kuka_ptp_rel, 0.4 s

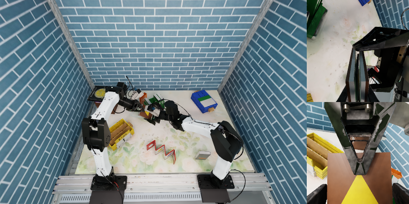R joints 41 105 66 18 -23 -31, 365 86 205, 42 85 -32, 88 -29 38, 90. L joints -8 111 103 -74 52 17, 368 119 224, -2 -79 -61, -48 -53 70, 20. Camera -130 60 895, 65 -1 -76, -1 -100 1

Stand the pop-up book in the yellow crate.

R: PTP_REL {A1 -1.44, A2 -5.35, A3 -4.77, A4 -0.83, A5 -1.29, A6 -0.53}
R: GRIP(90.9)
L: PTP_REL {A1 0.03, A2 0.15, A3 -0.12, A4 0.11, A5 0.44, A6 -0.88}
L: GRIP(0.0)
